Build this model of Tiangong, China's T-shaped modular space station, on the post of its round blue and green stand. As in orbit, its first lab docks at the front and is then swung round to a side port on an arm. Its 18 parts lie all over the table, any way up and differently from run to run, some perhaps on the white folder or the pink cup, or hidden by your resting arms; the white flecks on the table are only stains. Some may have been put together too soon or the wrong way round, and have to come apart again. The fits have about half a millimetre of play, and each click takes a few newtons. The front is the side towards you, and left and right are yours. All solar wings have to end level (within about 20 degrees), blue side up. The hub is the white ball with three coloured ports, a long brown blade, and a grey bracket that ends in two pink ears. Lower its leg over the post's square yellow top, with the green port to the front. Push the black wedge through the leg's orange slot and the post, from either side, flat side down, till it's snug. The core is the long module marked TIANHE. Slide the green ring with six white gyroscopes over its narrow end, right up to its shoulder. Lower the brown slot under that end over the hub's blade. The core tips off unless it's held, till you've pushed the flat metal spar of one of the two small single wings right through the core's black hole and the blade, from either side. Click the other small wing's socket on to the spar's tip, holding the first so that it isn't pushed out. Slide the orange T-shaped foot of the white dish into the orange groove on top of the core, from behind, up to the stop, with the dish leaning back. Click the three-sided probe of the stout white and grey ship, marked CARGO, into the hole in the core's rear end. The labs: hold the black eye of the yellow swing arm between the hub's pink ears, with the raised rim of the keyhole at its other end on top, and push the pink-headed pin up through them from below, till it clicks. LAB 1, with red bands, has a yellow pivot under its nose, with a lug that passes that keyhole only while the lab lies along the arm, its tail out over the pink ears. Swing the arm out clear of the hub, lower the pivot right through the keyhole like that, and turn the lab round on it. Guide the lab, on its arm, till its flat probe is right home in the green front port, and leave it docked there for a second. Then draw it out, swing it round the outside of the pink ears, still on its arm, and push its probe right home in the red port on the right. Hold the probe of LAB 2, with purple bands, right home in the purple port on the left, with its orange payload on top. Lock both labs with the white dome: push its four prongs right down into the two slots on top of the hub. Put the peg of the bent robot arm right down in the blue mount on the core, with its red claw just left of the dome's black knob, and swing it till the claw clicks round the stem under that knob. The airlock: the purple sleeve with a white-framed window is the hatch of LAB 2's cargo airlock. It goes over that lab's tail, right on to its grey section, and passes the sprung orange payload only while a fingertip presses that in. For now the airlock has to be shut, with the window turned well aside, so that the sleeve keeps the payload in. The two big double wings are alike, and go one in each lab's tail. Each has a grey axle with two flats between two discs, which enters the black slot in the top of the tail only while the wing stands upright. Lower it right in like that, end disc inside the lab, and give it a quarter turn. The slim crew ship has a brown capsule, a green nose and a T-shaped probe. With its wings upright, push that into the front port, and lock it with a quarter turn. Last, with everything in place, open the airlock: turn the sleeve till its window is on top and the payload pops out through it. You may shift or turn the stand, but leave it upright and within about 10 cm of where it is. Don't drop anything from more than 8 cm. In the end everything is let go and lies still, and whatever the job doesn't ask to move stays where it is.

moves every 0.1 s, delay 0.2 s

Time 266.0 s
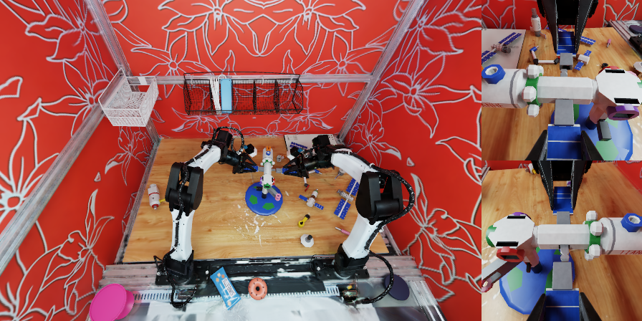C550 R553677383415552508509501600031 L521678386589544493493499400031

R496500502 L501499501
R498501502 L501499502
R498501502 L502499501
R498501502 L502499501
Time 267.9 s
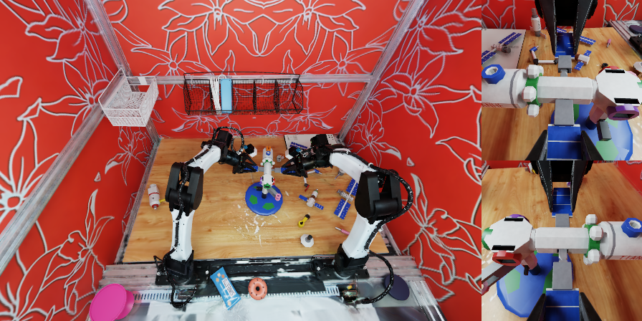C550 R552677384415552508508499600031 L521678386589544493493499400031

R507502500 L501499502
R507502499 L501499501
R507501499 L502499501
R507502499 L501499501
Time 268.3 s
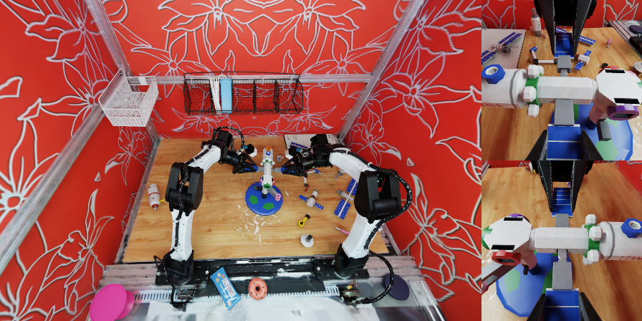C550 R552677385415553507508499600031 L521678386589544493493499400031

R507502499 L501499501
R506502499 L501500501
R503502499 L502499501
R501502499 L502499501
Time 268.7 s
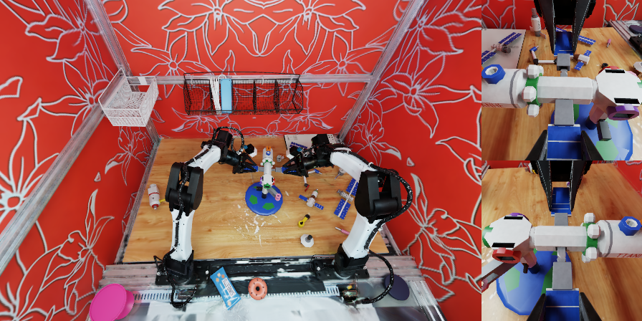C550 R553677385415552507508499600031 L521678386589544493493499400031

R500502499 L501499501
L501499502
L501499502
L502499501
